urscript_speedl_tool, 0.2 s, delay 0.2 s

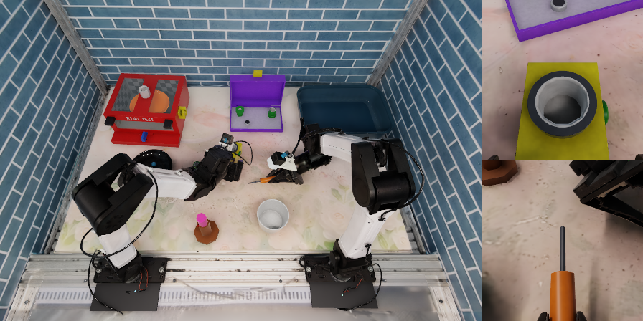R 108 770 392, -81 56 -18, -21 0 98, 15. L -36 781 471, 29 59 75, 93 0 -36, 84. Camera 833, 1 86 51, 100 -1 0

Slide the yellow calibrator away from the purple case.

speedl(in_tool([0.000, 0.000, 0.000, 0.00, 0.00, 0.00]), a=5) # right
rq_move(255) # right
speedl(in_tool([-0.001, 0.003, 0.027, 0.00, 0.00, 0.00]), a=5) # left
rq_move(24) # left
